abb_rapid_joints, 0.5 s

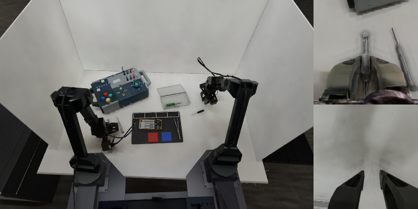R joints -7 33 12 -2 45 69, 422 -332 32, -1 0 -100, -96 -29 1, 21. L joints -9 21 68 164 32 -1, 281 276 14, 52 6 -85, 12 -99 0, 14. Camera -193 10 961, 55 -3 -84, -5 -100 0
T_ROB_R: MoveAbsJ [-6.6,33.2,11.8,-1.9,44.7,68.6], vmax, fine, tool0;
T_ROB_R: g_MoveTo 20.9;
T_ROB_L: MoveAbsJ [-8.5,21.4,67.7,164.0,31.7,-1.1], vmax, fine, tool0;
T_ROB_L: g_MoveTo 14.0;

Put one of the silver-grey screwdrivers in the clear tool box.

T_ROB_R: MoveAbsJ [-6.4,30.3,11.9,-1.9,47.6,68.9], vmax, fine, tool0;
T_ROB_R: g_MoveTo 20.0;
T_ROB_L: MoveAbsJ [-10.7,12.5,68.5,152.0,24.2,11.3], vmax, fine, tool0;
T_ROB_L: g_MoveTo 0.0;
